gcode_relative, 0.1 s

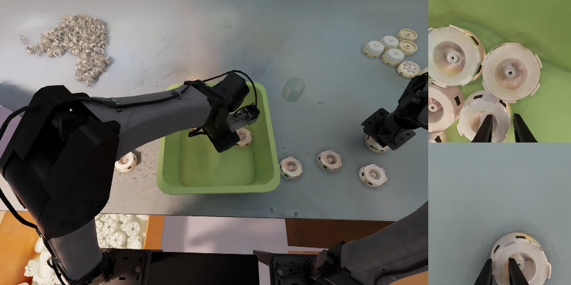R 366 -492 24, 25 -32 -91, -79 -61 0, 19. L 333 -37 31, 14 -22 -97, -86 -51 -1, 26. Camera 63 -16 578, 43 2 -90, 3 -100 -1

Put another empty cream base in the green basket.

T1 G91 G1 X-0.1 Y1.1 Z9.0 A-0.6 B-1.0 C0.0 S6.2
T2 G91 G1 X-0.1 Y0.0 Z4.8 A0.0 B-0.5 C0.1 S25.0
